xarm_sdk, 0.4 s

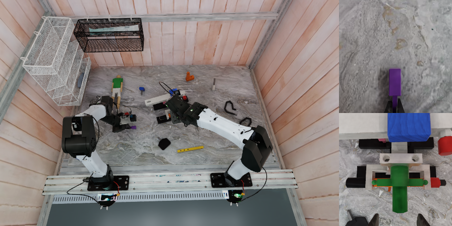R 298 -55 163, 55 11 -83, 23 -97 3, 41. L 296 230 19, 2 -49 -87, -100 -5 0, 4. Camera -148 -5 966, 49 0 -87, -2 -100 -1
right.set_servo_cartesian([298.5, -54.7, 163.2, 178.1, -33.7, 14.5])
right.set_gripper_position(384)
left.set_servo_cartesian([296.4, 230.1, 19.0, -179.9, -29.2, -87.3])
left.set_gripper_position(36)

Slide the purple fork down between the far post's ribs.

right.set_servo_cartesian([337.5, -6.3, 228.6, 199.8, -41.5, 1.0])
right.set_gripper_position(389)
left.set_servo_cartesian([347.5, 216.8, 80.1, -171.5, -36.7, -87.4])
left.set_gripper_position(0)
